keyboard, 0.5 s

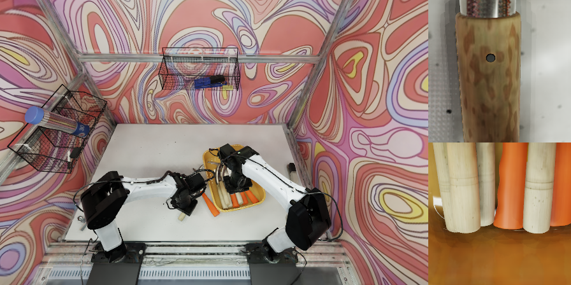R 94 732 346, 1 100 0, 97 -1 23, 32. L -124 857 313, 1 100 -1, 88 -1 -48, 47. Camera 883, 0 77 64, 100 0 0

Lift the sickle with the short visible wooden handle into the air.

R> a1 f1 z2 L> f7 x1
